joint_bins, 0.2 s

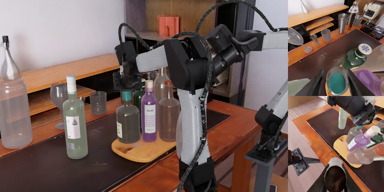R joints 48 58 60 -42 1 1, 207 -1 263, 52 56 -65, 73 -68 -1, 28. L joints -16 97 76 -13 15 12, 468 52 222, 69 -47 -55, -58 -82 -2, 54. Camera -349 820 594, 64 -69 -34, -73 -68 -1

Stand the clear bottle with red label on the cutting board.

128 128 128 128 128 128 0 128 127 128 132 128 128 147
